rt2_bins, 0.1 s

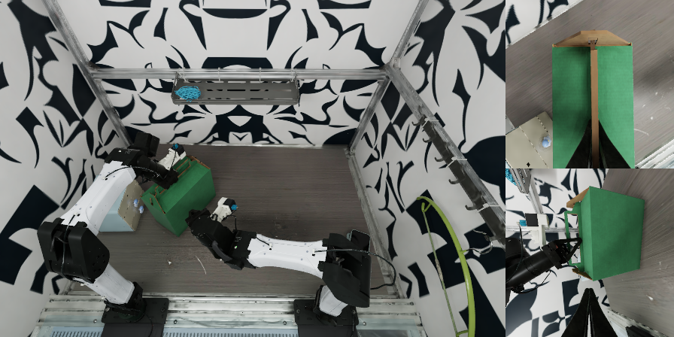R 237 121 240, 72 60 -36, -23 -28 -93, 0. L 384 216 214, 37 -25 -89, -55 -84 1, 6. Camera -114 -63 914, 62 0 -78, 1 -100 1

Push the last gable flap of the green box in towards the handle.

0 128 126 128 128 127 129 255 128 128 128 128 128 128 255
